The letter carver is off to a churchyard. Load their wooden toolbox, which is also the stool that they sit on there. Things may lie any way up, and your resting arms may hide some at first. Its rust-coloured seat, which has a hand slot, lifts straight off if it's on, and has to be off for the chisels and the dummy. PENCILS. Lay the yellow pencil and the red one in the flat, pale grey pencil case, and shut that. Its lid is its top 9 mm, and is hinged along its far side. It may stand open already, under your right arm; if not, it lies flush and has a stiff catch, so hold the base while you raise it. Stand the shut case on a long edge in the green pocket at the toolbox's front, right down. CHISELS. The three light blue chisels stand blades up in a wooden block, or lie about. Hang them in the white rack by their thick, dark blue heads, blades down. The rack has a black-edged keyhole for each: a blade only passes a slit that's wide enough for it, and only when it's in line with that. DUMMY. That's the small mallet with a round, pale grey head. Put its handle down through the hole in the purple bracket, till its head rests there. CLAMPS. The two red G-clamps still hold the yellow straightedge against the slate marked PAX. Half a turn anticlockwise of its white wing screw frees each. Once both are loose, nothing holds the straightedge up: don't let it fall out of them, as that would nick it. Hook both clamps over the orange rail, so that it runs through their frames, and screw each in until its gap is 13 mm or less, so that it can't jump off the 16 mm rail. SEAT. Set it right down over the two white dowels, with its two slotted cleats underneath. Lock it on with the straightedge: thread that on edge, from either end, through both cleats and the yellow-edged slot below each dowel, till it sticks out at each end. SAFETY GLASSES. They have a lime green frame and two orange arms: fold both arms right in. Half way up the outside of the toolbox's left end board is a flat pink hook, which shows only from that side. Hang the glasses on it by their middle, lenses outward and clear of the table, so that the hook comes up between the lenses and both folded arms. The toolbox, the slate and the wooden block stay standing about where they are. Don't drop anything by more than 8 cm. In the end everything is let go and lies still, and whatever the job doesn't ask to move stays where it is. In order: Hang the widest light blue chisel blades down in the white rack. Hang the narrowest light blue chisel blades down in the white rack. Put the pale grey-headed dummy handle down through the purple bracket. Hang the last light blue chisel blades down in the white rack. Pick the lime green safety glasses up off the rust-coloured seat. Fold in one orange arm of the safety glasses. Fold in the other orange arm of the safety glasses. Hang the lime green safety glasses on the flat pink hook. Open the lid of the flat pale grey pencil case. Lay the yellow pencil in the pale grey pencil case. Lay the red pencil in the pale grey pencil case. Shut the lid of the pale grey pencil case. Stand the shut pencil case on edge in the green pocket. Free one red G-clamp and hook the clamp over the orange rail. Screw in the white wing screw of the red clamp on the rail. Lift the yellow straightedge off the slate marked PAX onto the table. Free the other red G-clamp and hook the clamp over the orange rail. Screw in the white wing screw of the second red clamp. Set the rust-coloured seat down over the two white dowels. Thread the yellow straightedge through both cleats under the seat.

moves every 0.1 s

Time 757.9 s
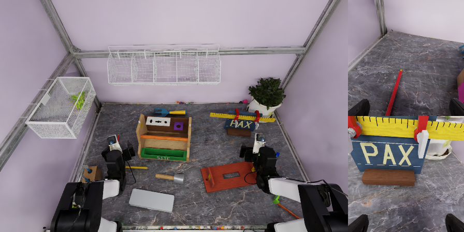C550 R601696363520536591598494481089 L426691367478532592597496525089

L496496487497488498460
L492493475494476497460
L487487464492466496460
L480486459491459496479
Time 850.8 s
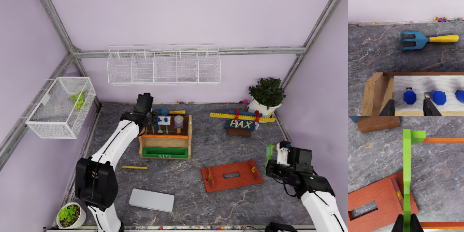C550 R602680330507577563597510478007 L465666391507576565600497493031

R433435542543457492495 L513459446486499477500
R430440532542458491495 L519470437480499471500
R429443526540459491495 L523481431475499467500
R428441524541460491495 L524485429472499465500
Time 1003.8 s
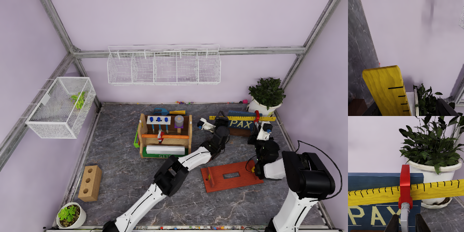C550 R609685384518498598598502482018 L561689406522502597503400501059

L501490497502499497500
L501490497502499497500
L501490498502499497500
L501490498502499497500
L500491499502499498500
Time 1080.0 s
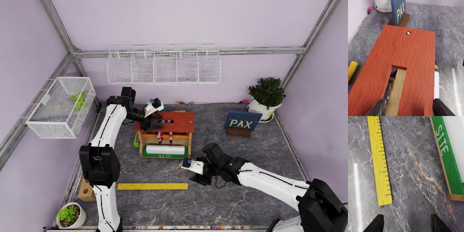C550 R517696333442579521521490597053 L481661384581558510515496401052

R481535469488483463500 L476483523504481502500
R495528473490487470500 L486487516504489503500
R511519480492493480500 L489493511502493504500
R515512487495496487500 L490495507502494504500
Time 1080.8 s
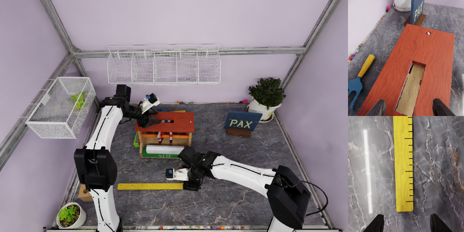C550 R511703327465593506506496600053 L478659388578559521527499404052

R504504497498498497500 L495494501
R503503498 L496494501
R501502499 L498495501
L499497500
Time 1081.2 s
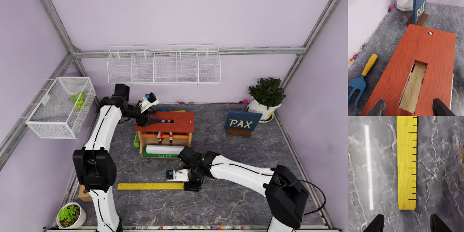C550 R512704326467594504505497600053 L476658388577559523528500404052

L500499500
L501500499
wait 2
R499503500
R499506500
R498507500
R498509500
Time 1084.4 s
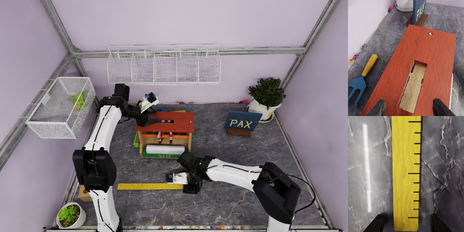C550 R511714327467594504504497600053 L476658388578559523528500404052

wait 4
R500502499
R500503499
R500504499
R500500500
R500500500500500500500
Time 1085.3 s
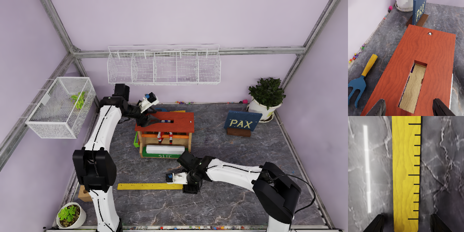C550 R511714327466594504504497600053 L476658388578559523528500404052

hold
hold
R500500500500500500460
R500500500500500500460
R500500500500500500477
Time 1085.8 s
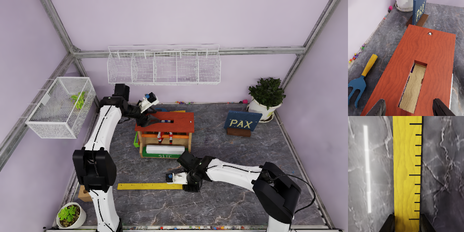C550 R511714327466594504504497600027 L476658388578559523528500404052

R500500500500500500486
R500500500500500500486
R500500500500500500486
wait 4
R501496500
R501491500
R504485500508500500490
R507479501516500500490
R511473503527501500490
R512468505535501501490
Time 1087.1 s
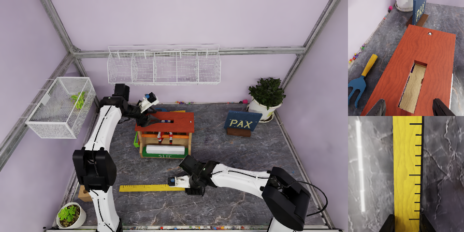C550 R514711324468594514502486599027 L476658388578559523528500404052

R507469511533502502490
R503471516530503504490
R497475520522504504490
R495480517515503504490
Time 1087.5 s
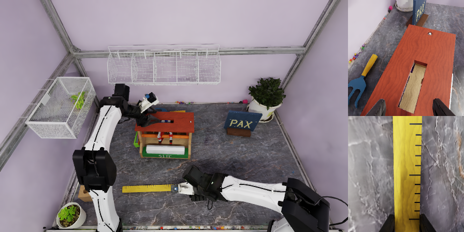C550 R517707323469589534501465594027 L476658388578559523528500404052

R493481514510503505490
R493482511508502505490
R494483509507501505490
R494484508506501504490
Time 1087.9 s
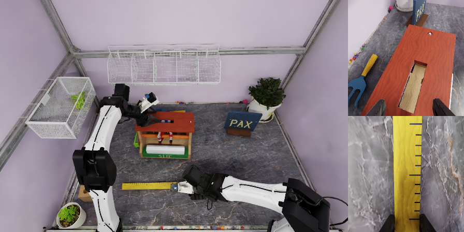C550 R517705325469587538503461592027 L476658388578559523528500404052

R495486506505501504490
R496490504503501503490
R497494502
R498498501
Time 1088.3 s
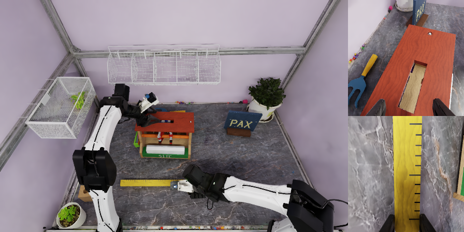C550 R516703326467585541504458590027 L476658388578559523528500404052

hold
hold
R524493506506500500490
R549487513512500500490
R570482518517500499490
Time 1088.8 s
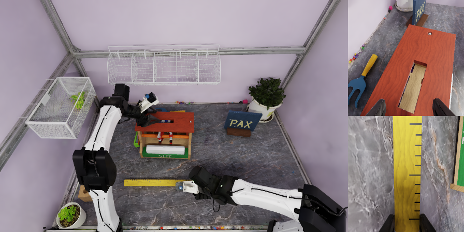C550 R525700326466582546506453588027 L476658388578559523528500404052

R576479525520500499490
R572480525521498498490
R571483522521497496490
R569484520521495495490
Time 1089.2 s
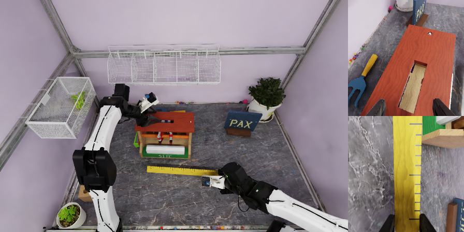C550 R551692332469570565511435575027 L476658388578559523528500404052

R567484519520494495490
R559486516518492495490
R551488513516490495490
R543489510515488496490
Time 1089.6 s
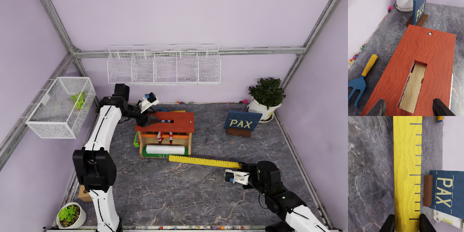C550 R575686337476557579512421560027 L476658388578559523528500404052

R540490510514487496490
R539488511515487497490
R537486513516486497490
R537484520520486498490
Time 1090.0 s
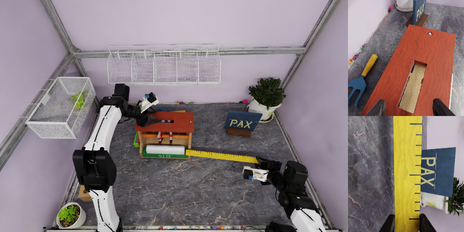C550 R595681341479546586509413548027 L476658388578559523528500404052

R537484527522486498490
R530481539526487497490
R524475548530489496490
R515470557532491495490
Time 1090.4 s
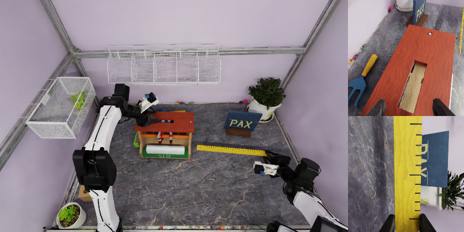C550 R607684351474533591508407536027 L476658388578559523528500404052

R512463562535494495490
R508459566535497495490
R505458566535498495490
R495462552528500496490
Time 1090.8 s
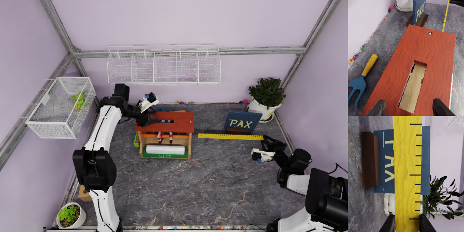C550 R609680370471510595504401512027 L476658388578559523528500404052

R488469537520501497490
R489477519512502499490
R497487510507502500490
R506498505503503501490
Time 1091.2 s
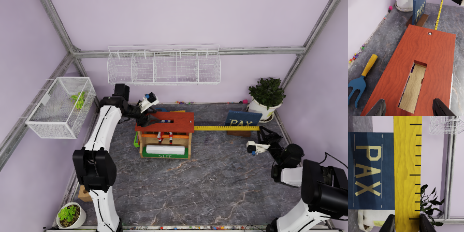C550 R605673376470498595501400498027 L476658388578559523528500404052

R507502504
R506504504
R506504503
R505504503
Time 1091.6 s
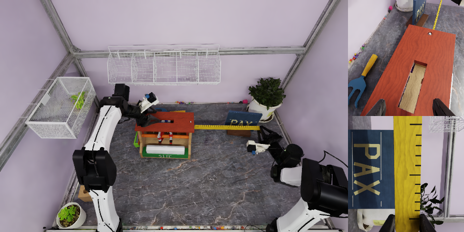C550 R605673376471497596502400497027 L476658388578559523528500404052

R503502502
hold
hold
hold
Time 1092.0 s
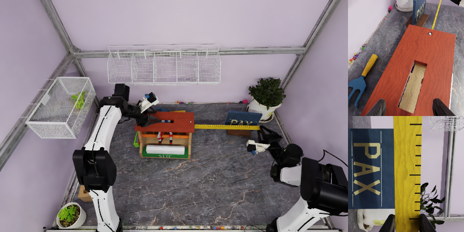C550 R606673377471497596502400497027 L476658388578559523528500404052

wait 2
R499501500
R496501500
R494502500
R492502500500501500490
R494502499
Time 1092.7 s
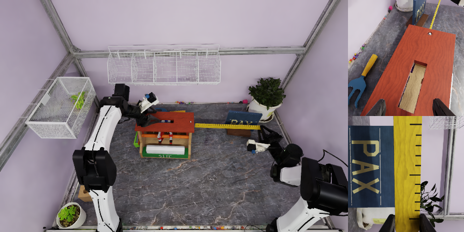C550 R606673377473496596502400497027 L476658388578559523528500404052

R493503499
R494504498
R495504498
R494505498
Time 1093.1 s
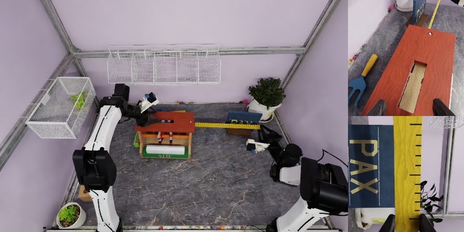C550 R606673377474496596502400496027 L476658388578559523528500404052

R494505498
R494505497
R496504497
R498503498
